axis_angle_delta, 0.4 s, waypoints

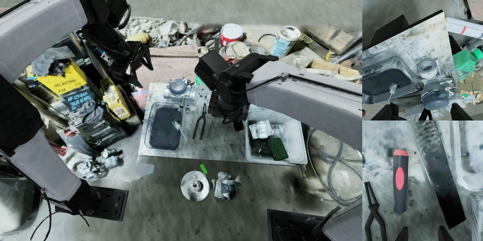R 303 -75 62, 22 -8 -97, -17 -98 4, 33. L 371 185 130, -2 -38 -93, 93 -35 12, 65. Camera 57 3 562, 38 11 -92, 12 -99 -7

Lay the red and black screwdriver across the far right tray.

right position: 2.8 2.5 -0.5; rotation: 0.06 -0.84 -0.54 6.5; gripper: 3.6
left position: 0.0 0.0 0.0; rotation: 0.33 0.85 -0.42 0.1; gripper: 6.5
